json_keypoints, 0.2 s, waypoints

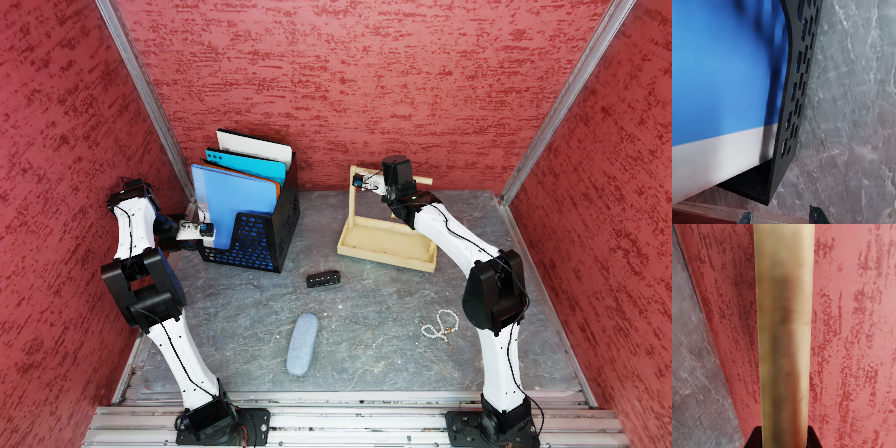R 597 -107 247, 91 -8 -41, 41 -5 91, 18. L 432 463 130, 26 -26 -93, -96 -1 -26, 28. Camera -110 66 895, 63 -1 -78, 0 -100 2
{"right": {"points": [488.4, -98.1, 295.9, 589.6, -106.2, 229.2, 605.2, -108.1, 264.2]}, "left": {"points": [401.6, 493.5, 242.1, 409.0, 462.4, 123.9, 455.4, 462.8, 136.5]}}

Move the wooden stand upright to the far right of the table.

{"right": {"points": [488.6, -145.3, 328.3, 598.1, -145.8, 278.1, 604.9, -147.0, 296.9]}, "left": {"points": [401.6, 493.5, 242.1, 409.2, 462.4, 123.9, 455.3, 462.8, 136.5]}}
